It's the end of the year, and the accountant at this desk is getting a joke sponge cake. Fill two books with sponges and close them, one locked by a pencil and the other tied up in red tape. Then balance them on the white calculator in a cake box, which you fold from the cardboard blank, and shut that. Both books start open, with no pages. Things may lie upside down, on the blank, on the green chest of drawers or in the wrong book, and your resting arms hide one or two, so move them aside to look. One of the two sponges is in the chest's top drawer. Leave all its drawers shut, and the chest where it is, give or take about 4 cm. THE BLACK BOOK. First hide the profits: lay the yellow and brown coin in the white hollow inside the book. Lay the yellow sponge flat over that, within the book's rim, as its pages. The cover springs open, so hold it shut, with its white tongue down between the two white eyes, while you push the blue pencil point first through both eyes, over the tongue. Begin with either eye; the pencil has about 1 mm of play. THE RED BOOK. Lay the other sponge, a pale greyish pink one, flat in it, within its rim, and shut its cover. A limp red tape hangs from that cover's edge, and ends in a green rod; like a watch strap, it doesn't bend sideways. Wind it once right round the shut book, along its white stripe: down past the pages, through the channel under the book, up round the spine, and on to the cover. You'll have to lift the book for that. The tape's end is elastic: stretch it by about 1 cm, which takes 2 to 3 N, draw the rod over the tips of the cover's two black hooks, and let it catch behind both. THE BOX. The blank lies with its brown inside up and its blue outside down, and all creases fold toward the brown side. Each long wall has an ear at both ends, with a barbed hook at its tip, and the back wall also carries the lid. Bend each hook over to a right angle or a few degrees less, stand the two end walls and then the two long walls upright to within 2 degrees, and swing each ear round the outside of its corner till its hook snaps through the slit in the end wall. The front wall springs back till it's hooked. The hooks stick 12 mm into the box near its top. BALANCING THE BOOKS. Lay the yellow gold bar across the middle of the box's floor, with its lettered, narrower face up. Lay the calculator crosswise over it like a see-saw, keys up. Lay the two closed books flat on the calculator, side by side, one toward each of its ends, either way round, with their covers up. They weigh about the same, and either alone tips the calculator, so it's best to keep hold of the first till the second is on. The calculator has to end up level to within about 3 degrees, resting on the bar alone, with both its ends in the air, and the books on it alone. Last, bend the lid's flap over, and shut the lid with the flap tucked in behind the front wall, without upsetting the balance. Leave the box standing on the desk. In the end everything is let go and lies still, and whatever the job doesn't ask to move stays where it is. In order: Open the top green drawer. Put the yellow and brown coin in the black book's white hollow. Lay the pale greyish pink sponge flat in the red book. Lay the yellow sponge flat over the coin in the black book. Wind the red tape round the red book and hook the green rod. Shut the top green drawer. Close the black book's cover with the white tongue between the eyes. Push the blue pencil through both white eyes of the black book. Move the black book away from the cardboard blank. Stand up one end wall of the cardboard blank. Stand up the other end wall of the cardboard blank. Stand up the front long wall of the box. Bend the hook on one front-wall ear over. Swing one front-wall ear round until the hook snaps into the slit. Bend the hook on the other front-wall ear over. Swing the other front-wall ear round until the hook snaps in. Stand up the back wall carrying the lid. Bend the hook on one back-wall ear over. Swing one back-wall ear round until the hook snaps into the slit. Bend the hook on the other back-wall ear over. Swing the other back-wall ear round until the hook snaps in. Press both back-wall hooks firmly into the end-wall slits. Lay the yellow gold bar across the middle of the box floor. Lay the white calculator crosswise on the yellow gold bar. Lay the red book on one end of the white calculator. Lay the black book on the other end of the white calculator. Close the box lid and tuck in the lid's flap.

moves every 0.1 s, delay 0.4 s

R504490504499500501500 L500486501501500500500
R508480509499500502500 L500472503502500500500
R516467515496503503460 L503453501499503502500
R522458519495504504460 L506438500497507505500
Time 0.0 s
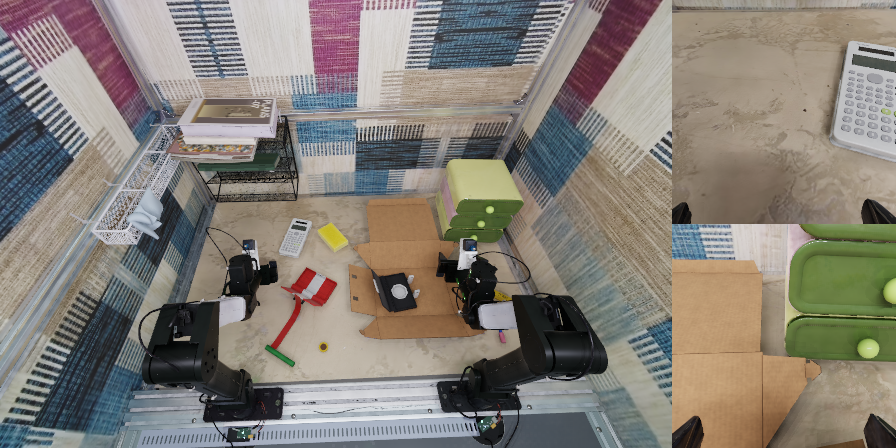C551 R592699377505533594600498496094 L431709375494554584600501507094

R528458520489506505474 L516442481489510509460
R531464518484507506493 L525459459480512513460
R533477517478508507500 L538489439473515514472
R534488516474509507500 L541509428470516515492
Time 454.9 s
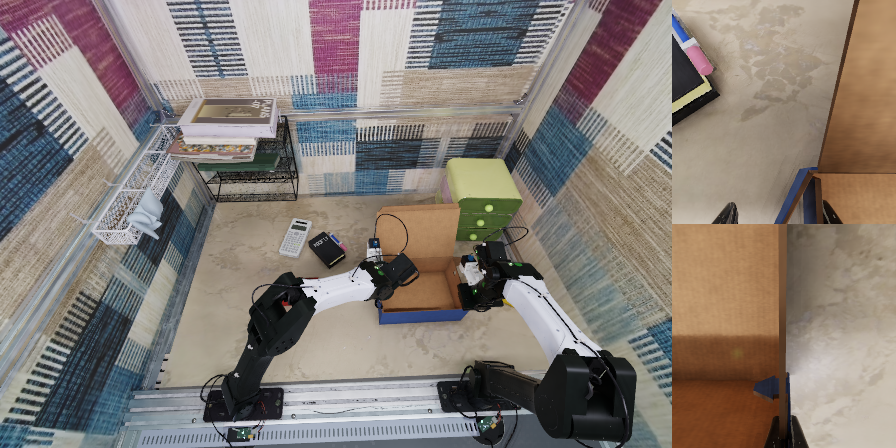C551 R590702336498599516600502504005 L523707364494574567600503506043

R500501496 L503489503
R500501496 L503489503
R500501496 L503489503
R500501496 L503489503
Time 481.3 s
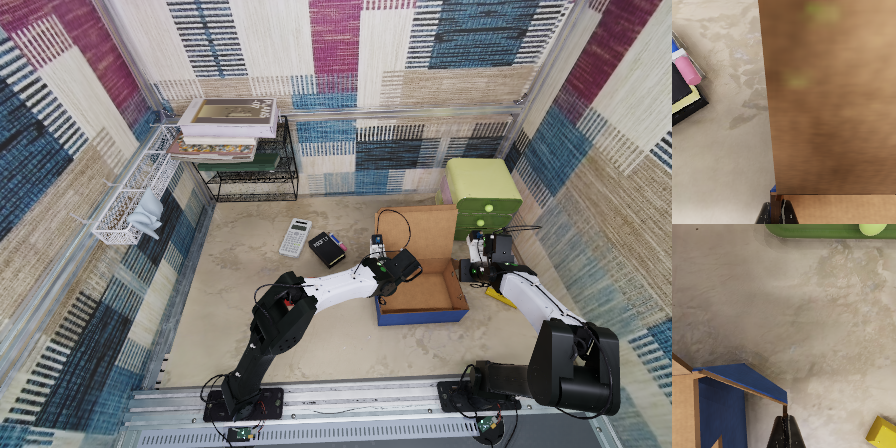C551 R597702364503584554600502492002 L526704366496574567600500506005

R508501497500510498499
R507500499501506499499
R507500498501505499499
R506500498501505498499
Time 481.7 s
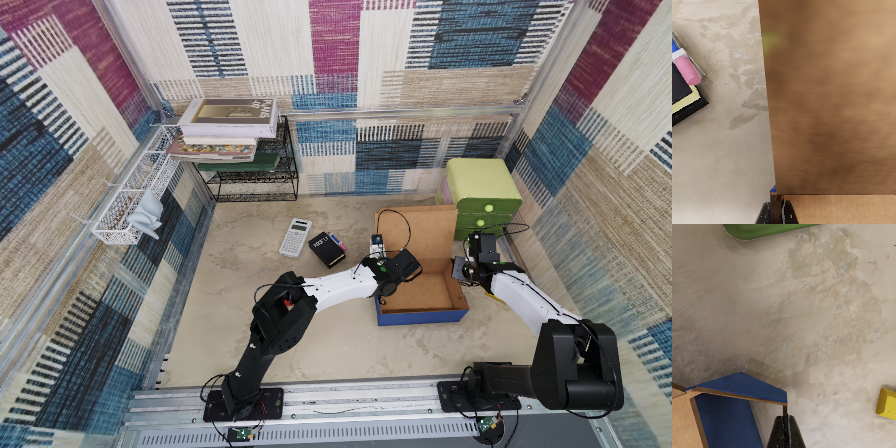C551 R596702364515584552595501469002 L526704366496574567600500506005

R505500498501504498499
R505500498501504498499
R507500498501505498499
R507500498501505498499
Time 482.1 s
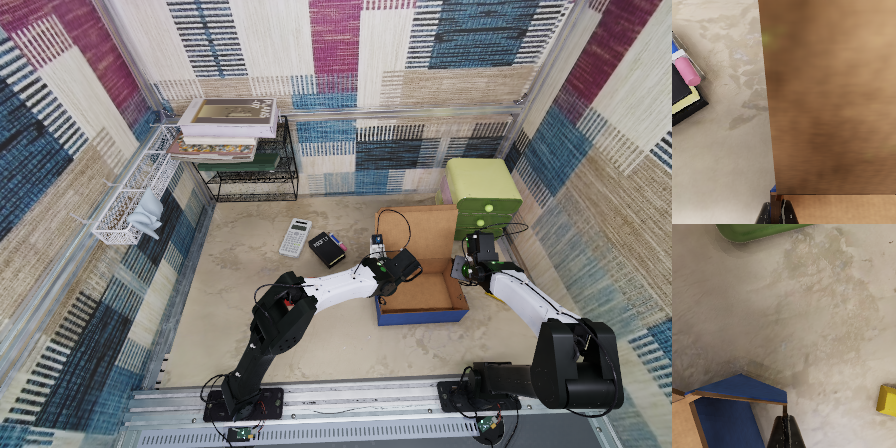C551 R596702364516584552594502467002 L526704366496574567600500505005

R507500498501505498499
R506500498501505498499
R506500498501505498499
R506500498501504498499
R506500498501504498499
R506500498501504498499
R506500498501504498499
R507501498500508497499
R507501498499513497499
R507501499499515496499
R507501498499516496499
R507501497499512496499
R507501496499508496499
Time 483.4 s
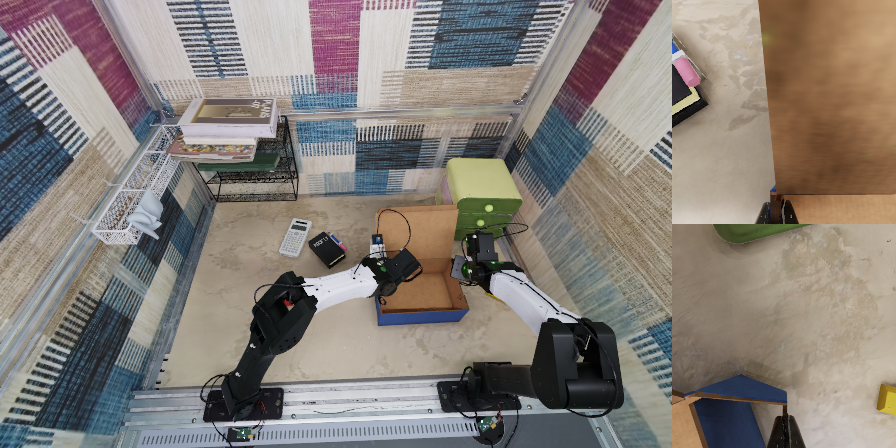C551 R596702364518584551594502465002 L526704366496574567600500505005

R506501496499504497499
R505500496500502498499
R505500496500502498499
R505500496500502498499
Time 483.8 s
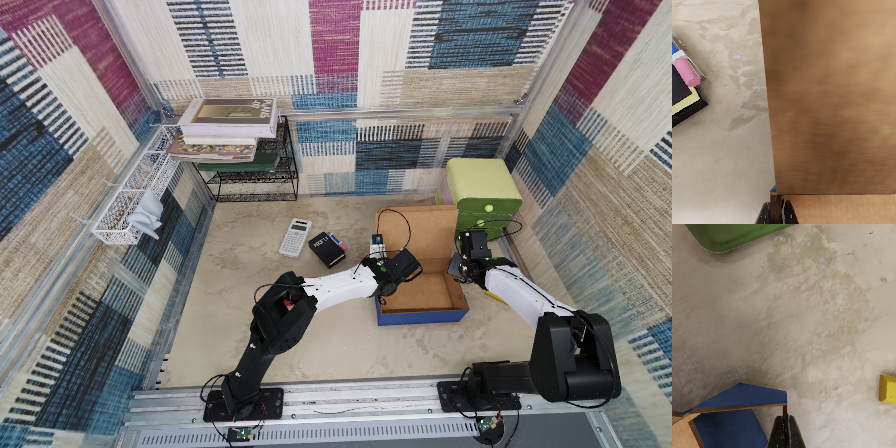C551 R596702365523584549589502455002 L526704366496574567600500505005

R505500496500502498499
R504500496
R504500496
R504500496
R505500496500502498499
R505500496500502498499
R504500496
R504500496
R504500496
R505500496500502498499
R504500496
R501500498500501499499
R499499500500500501499
R500499500500500500523
R500499500500500500523
R499498500501500500516
R498497502
R498497502
R497497502
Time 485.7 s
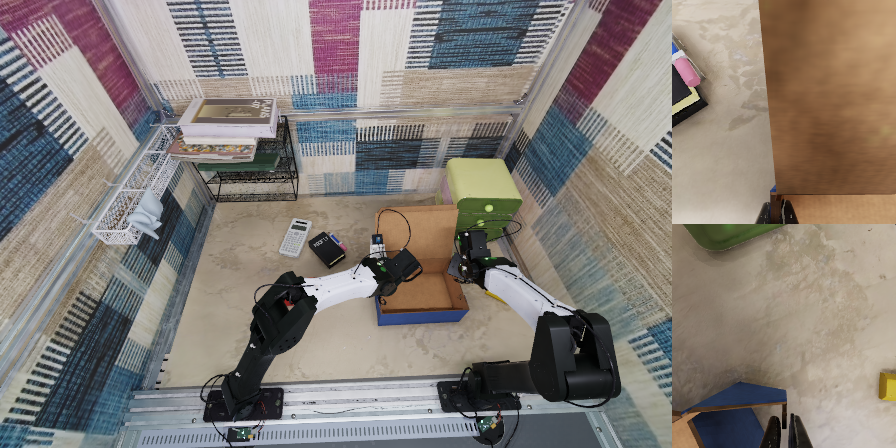C551 R597702364524584548589501454016 L526704366496574567600500505005

R497487503
R498476503503499501500
R498469503503499501500
R498465505505499501500
R500464504506500500500
R500465503505500500500
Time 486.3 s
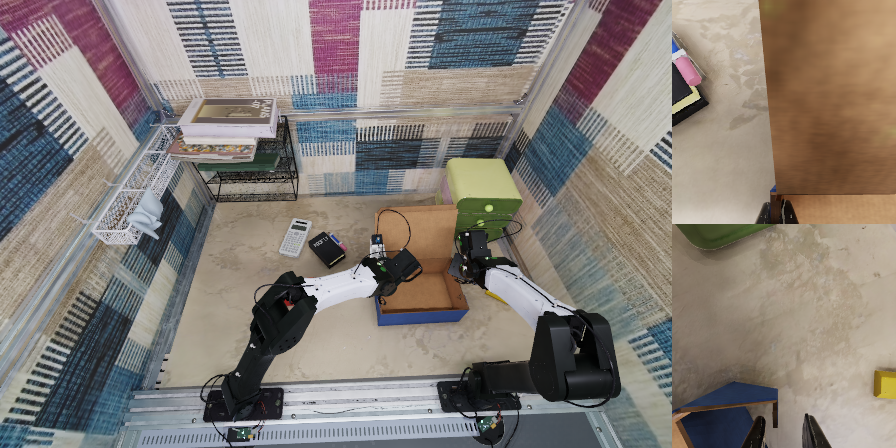C551 R597702364524585547588501453024 L526704366496574567600500506005

R499468503505496500500
R498469504505492500500
R496479505507485500511
R495486508509478499511
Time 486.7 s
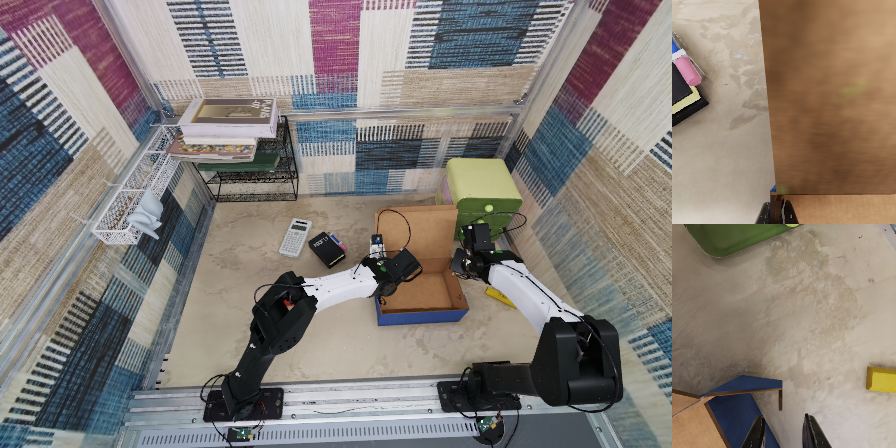C551 R596696364523585547589501454024 L526704366496574567600500506005

R495489509510474499515
R493490511511471498510
R491486514512469498513
R489484515513469498509
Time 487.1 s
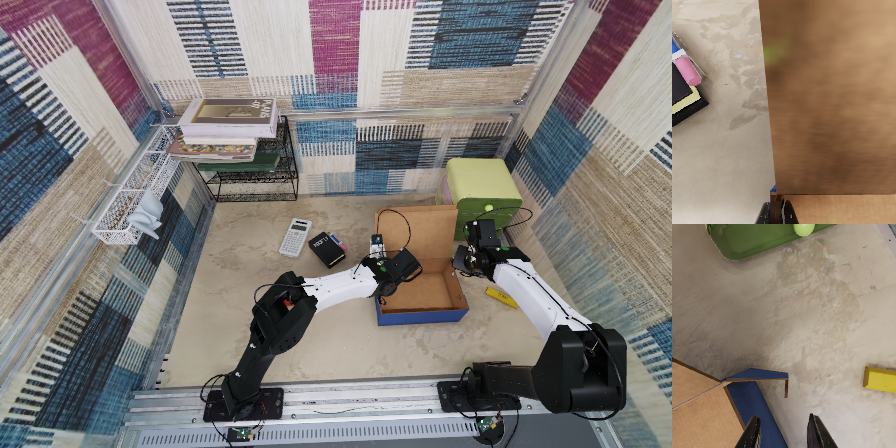C551 R595691364518586549592503460031 L526704366496574567600500506005

R489485515513468498511
R488488514512468498507
R489489515511468498509
R489490516511468498506
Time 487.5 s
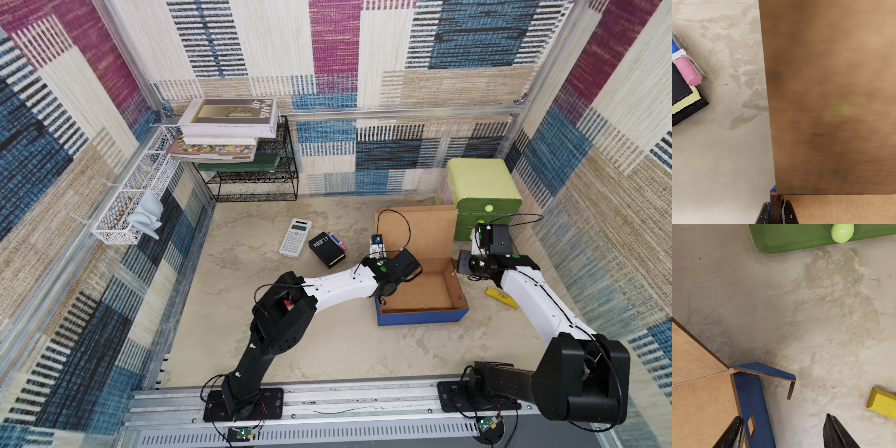C551 R595693364505584553598506482049 L526704366496574567600500506005

R489490514510467499500
R489484514511467499500
R489480514513467499500
R487482512513467500500
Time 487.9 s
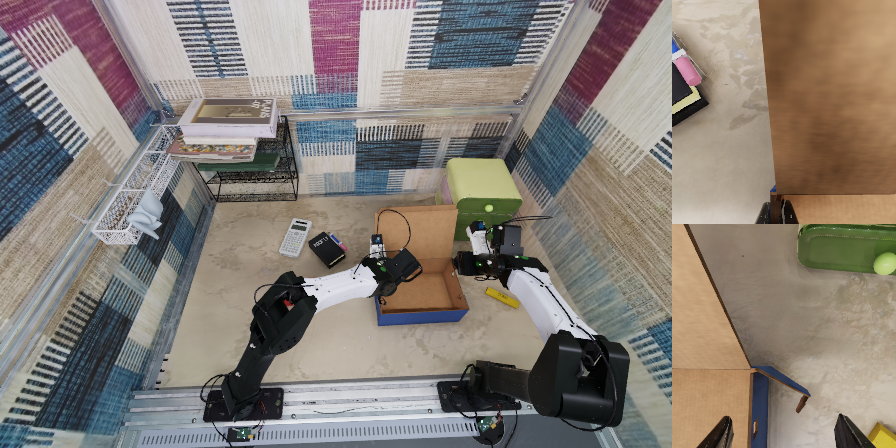C551 R593692365489582556599507509062 L526704366496574567600500506005

R489486507510475500500
R491488505508483500500
R494487503508491498500
R497487504508495497500
